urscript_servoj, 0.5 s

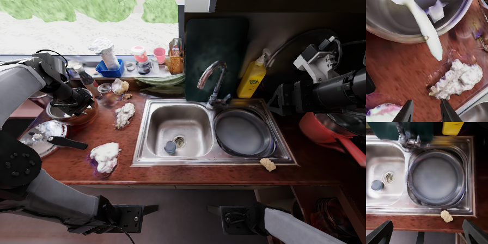R joints -12 76 99 -84 -6 -12, 278 -288 515, 49 1 -87, 3 -100 1, 92. L joints 22 105 94 -59 -2 -35, 386 420 354, 28 17 -94, 82 -55 15, 36. Camera 55 -3 760, 55 1 -83, 1 -100 0
servoj([-0.2147, 1.3260, 1.7285, -1.4579, -0.1040, -0.2166]) # right
rq_move(0) # right
servoj([0.3876, 1.8243, 1.6323, -1.0318, -0.0434, -0.6168]) # left
rq_move(155) # left

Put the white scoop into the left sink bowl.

servoj([0.5903, 2.0863, 2.1104, -1.2242, 0.1104, -0.8927]) # left
